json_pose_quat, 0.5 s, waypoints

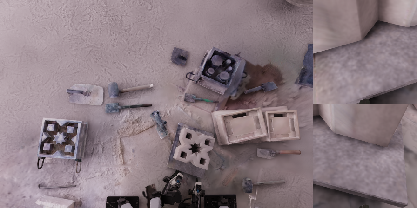R 126 -163 26, 86 -17 -49, -10 -98 18, 0. L 178 -29 27, 70 -49 -52, -59 -81 -3, 0. Camera 463 191 1377, 12 -6 -99, 1 -100 6
{"right": {"position": [0.126, -0.163, 0.026], "rotation": [0.104, 0.862, 0.004, 0.495], "gripper": 0.000}, "left": {"position": [0.178, -0.029, 0.027], "rotation": [0.139, 0.827, -0.276, 0.470], "gripper": 0.000}}

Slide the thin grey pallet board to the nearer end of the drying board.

{"right": {"position": [0.134, -0.165, 0.017], "rotation": [0.103, 0.862, -0.017, 0.496]}, "left": {"position": [0.172, -0.032, 0.029], "rotation": [0.141, 0.826, -0.279, 0.470]}}
